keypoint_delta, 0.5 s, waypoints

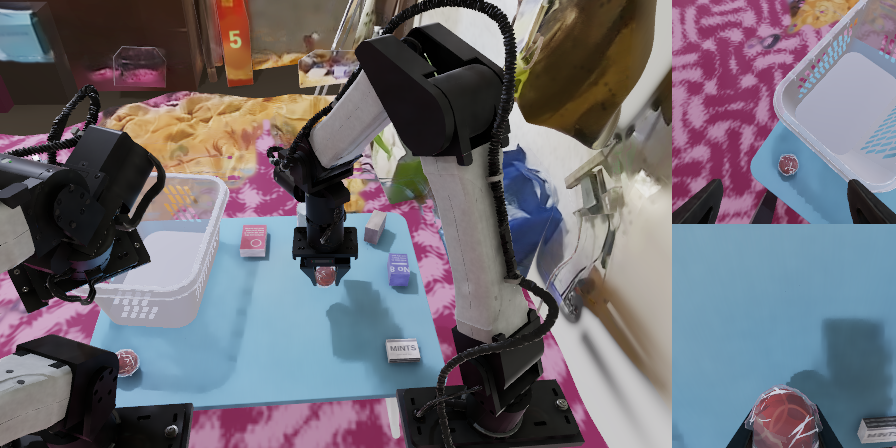R 8 609 532, 4 100 -4, 100 -4 1, 32. L -297 446 394, -43 78 45, 77 5 64, 86. Camera 666, 3 67 74, 100 -4 0

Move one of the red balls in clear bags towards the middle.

R498493500499499507490502507 L528640512407464495489488457
